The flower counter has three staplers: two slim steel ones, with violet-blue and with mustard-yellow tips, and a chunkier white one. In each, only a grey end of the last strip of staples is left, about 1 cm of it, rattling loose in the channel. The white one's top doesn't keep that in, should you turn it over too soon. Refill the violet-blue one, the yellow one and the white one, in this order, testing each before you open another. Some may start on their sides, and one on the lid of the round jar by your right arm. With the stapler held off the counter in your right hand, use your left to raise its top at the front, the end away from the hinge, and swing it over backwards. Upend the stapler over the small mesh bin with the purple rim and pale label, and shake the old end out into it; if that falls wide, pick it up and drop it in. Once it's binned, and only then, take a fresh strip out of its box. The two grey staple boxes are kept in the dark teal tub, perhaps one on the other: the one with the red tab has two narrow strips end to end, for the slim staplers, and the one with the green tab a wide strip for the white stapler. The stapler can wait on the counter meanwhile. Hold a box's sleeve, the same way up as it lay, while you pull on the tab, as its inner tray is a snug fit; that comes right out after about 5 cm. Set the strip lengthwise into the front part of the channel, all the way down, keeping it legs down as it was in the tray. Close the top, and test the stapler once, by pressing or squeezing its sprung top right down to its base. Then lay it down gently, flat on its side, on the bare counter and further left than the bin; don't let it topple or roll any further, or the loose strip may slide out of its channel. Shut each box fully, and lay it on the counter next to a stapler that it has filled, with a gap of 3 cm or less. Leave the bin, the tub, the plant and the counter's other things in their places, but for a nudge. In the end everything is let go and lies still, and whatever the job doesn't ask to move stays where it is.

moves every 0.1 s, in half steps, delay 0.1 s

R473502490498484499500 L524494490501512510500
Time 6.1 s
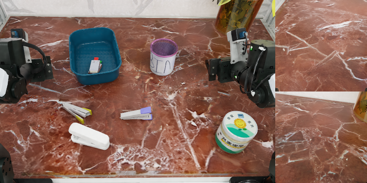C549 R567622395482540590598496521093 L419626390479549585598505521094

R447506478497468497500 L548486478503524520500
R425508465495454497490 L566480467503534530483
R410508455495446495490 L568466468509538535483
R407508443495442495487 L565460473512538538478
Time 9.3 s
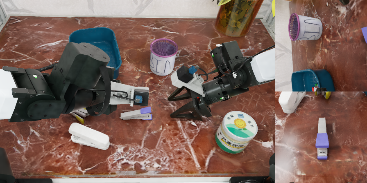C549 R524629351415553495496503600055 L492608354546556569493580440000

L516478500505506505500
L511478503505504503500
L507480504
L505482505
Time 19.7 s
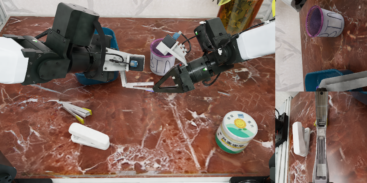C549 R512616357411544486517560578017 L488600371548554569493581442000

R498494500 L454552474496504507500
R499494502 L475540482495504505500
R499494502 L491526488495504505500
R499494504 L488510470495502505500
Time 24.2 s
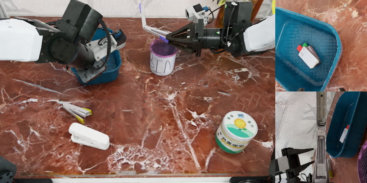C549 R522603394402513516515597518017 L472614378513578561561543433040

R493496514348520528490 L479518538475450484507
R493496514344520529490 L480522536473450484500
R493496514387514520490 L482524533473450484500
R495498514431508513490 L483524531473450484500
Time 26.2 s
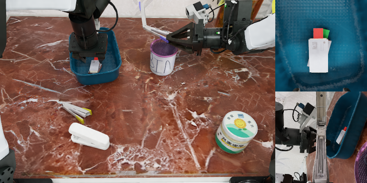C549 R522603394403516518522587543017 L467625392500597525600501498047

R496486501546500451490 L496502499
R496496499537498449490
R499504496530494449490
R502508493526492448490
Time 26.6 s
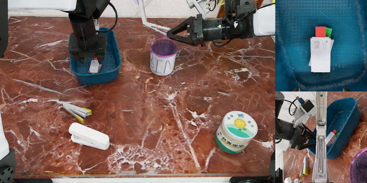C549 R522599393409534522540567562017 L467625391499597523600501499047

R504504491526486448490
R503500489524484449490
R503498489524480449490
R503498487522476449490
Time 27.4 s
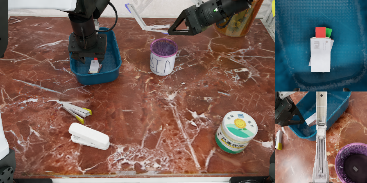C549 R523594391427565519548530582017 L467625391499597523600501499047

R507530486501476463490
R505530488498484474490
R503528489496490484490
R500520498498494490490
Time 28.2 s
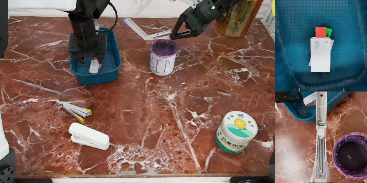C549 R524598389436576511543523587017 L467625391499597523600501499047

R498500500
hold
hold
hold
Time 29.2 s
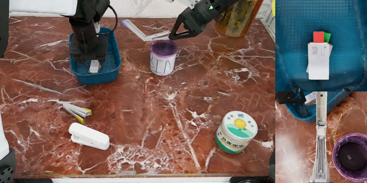C549 R524598389437577511542523588017 L467629392500596526600500499047

R498498492504488507490 L499534529513502501500
R498494482507474513490 L495534520507500502500
R496508460511462518490 L489528507
R497522437510456522490 L489522499
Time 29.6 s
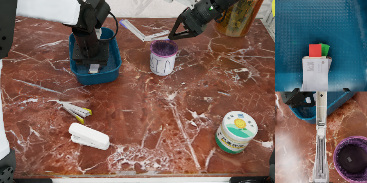C549 R523597388435575509536520591017 L468634396502595532600499498047

R498542420508456523490 L490516494
R495536415512458524490 L490514492
R493514430519464526490 L489514490500502506500
R490512436521466526490 L487514491498502507500
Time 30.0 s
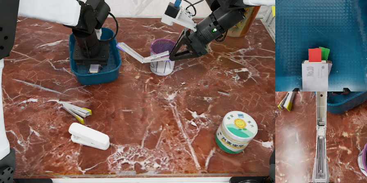C549 R524608377430571495517524596017 L468634397502595532600499499047

R488520437519466526490 L489512490
R491530430517468525490 L493506496
R492538428515468525490 L495504495
R492538428515468525490 L497504497
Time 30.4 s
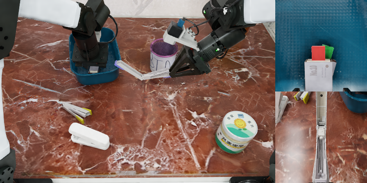C549 R524617366426566487499519598017 L467636396500595532600501498047

R489536433517466527490
R487542433515464527490 L500500498500500500495
R487550431515462527490 L500500498500500500495
R489548439510466524490 L500500498500500500495
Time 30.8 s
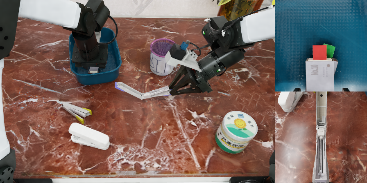C549 R524623359423561481484511598017 L466636396499595532600502498044

R490556445508462525490 L500498500500500498495
R492556451509460527490 L500498502501500498495
R492556461506468523490 L502498501501500498495
R495548470502480518490 L502498501501500498495
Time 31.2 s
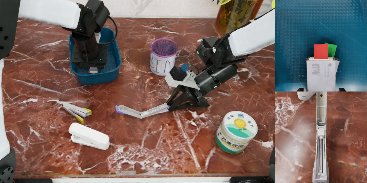C549 R523635353423557470467505594017 L466636396499595531600502498037

R493526481502490516490 L504496501501500498495
R494516483499494513490 L504496501501500498495
R495508481496498509490 L502496501500500500495
R499506478493498506490 L502496501500500500495
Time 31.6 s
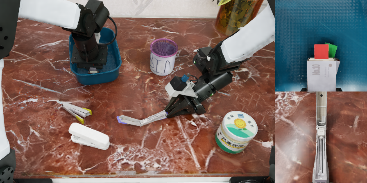C549 R522640352422553467461498592017 L466637396499595531600502498030

R502506477492500502490 L502496501500500500495
R504506474490500501490 L502496501500500500495
R503504472490500501490 L502470501500500500508
R505506472488500501490 L502444500
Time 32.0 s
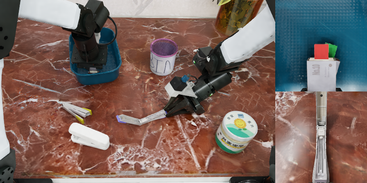C549 R522640353421553468460496592017 L466637396499595531600502498030

R504504474489500499522 L506422490501516498500
R504502483491500498522 L507406480503530497500
R503502487493500498519 L509404454503540497500
R504504491 L510410440501544498500
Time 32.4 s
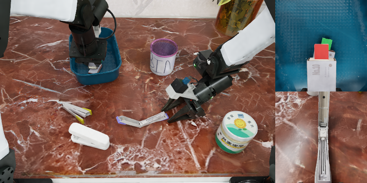C549 R522640350421551467460498592037 L466629394501595531600502491030

R503502495 L509438444500536500500
R503502497 L509460428496536501500
L512470417494536501500
L512474423494532501500
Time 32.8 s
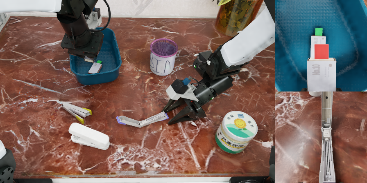C549 R522640349421551466460500592038 L466618387507594532597502475030

R519490510 L516462424498532499500
R537478517 L515458422500532498500
R538476519 L513470429498528499500
R537470526495504503500 L513466422498530499500
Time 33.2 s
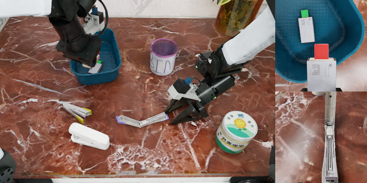C549 R525639349421551465460503592038 L467613377511595531592502462030

R532468519484508504500 L514466418498532499500
R524472515483508504500 L510474425496528499500
R515468511475514506500 L512466423496532499500
R504462509468518510500 L511464419496534499500
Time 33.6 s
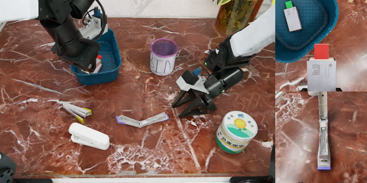C549 R530636352420549464464510593038 L469607366516594529586501449030

R497464511470516512500 L511472427496530501500
R490456517464522513500 L507482445496522499500
R483448521458526513500 L502496468496512501500
R475436523452530514500 L501504481494506501500
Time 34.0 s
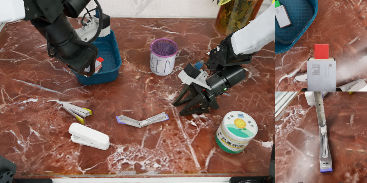C549 R529632353417541463471523593038 L470603359519594527580502440030

R468430527448532515500 L502504485496506499500
R460426529446534514500 L503502487
R452420531448534513500 L505502488
R442414533450532515500 L503500489
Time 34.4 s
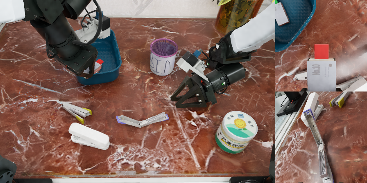C549 R526627355411531466482545588038 L470603358519595526579501439030

R440408534455534518500 L502498493
R437410536455534519500 L501496496
R436412541455532519500 L501496498
R430408549456532521500
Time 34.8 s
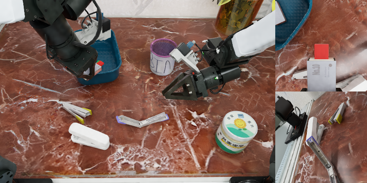C549 R517619355406521475496568573038 L470603357520595525578500437030

R424400550456532521500
R420390549454534524500
R415378546455536526500
R415376546452540524500
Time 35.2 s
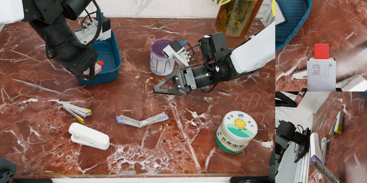C549 R511617358403516480502582557038 L470603357520595525578500437030

R418380543453542526500
R438394540465538525500
R453408541469538524500
R467428541472536521500
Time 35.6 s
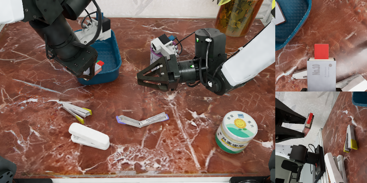C549 R500608360401509490505593535038 L470603357520595525578500437030

R474444535480530517500
R478456528480528517500
R482464525482528517500
R484466525484526517500
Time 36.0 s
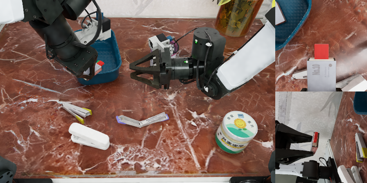C549 R496605362400506501506598516038 L470603357520595525578500437030

R487470524485526516500
R492470525485526516500
R495474522485526516500
R497472519494522516500
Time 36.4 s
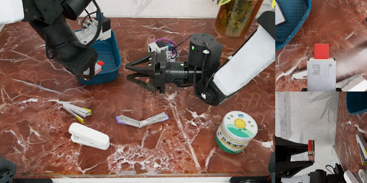C549 R494606363401506510506600499038 L470603357520595525578500437030

R499464519504516516500
R501458518512512514500
R500456516516508515500
R501456514518506514500
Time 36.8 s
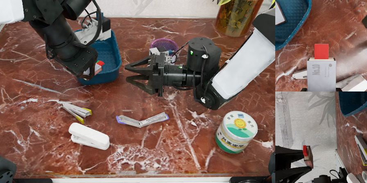C549 R493608364401507515506599491038 L470603357520595525578500437030

R501456512518506514500
R501460510517504512500
R500468508515504509500
R500474506512502507500
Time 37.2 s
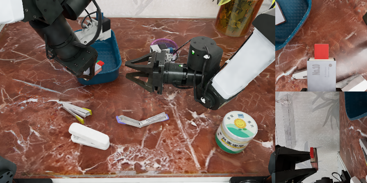C549 R493605365402503518502600494038 L470603357520595525578500437030

R501480504509502504500
R500486502507500502500
R500492502
R500492502
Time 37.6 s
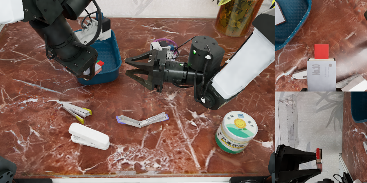C549 R493603365402501519500600497038 L470603357520595525578500437030

R500494502
R500494500
R498494500
R498494500
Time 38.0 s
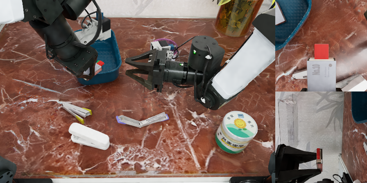C549 R493603365402501519500600499038 L470603357520595525578500437030

R500496500
hold
hold
R500504498
